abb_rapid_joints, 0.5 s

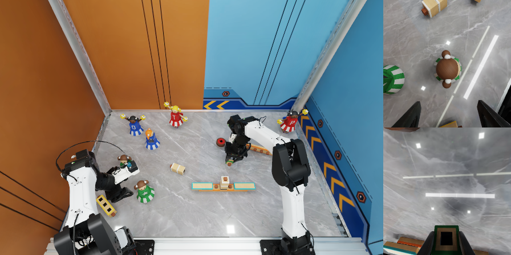R joints 20 126 102 -68 -14 26, 373 -127 44, -12 21 -97, -12 -97 -19, 30. L joints 28 70 55 -75 30 89, 200 316 135, 22 -45 -87, -87 -49 3, 71. Camera -122 63 883, 64 0 -77, 0 -100 0
T_ROB_R: MoveAbsJ [19.9,125.6,101.8,-68.2,-13.7,25.7], vmax, fine, tool0;
T_ROB_R: g_MoveTo 30.5;
T_ROB_L: MoveAbsJ [28.1,70.5,54.8,-75.2,30.1,88.7], vmax, fine, tool0;
T_ROB_L: g_MoveTo 70.7;

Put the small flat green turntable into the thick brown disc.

T_ROB_R: MoveAbsJ [16.6,117.0,91.9,-43.8,-24.3,12.0], vmax, fine, tool0;
T_ROB_R: g_MoveTo 0.0;
T_ROB_L: g_MoveTo 71.4;
